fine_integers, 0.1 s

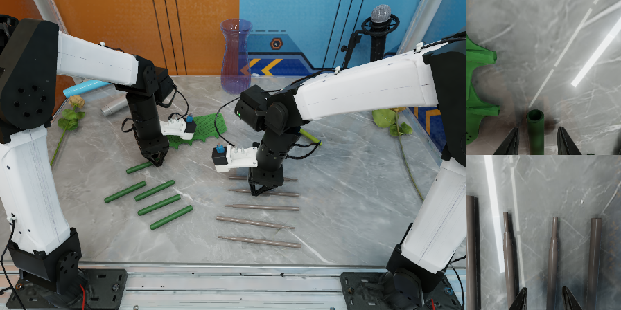R 217 -49 37, -1 23 -97, 100 -5 -3, 30. L 317 205 20, -4 2 -100, -88 -47 3, 32. Camera -157 -1 541, 68 1 -73, 1 -100 0
21685,-4929,3683,-21412,-20388,-2208,3047,31692,20509,1955,26880,-16082,-708,3246

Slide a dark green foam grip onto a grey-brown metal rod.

22427,-3435,1814,-21783,-20036,-2687,2966,32415,20131,1270,27015,-15980,-239,3221
